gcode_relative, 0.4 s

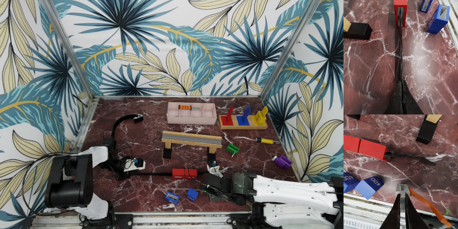R 116 -133 83, 35 9 -93, 23 -97 -1, 8. L 204 207 29, -2 -66 -75, -100 3 0, 3. Camera -116 55 865, 63 -1 -77, -1 -100 1

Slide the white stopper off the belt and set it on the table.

T1 G91 G1 X-0.8 Y0.8 Z-11.1 A0.0 B-0.3 C-0.9 S0.0
T2 G91 G1 X0.0 Y0.0 Z0.0 A0.0 B0.0 C0.0 S0.0
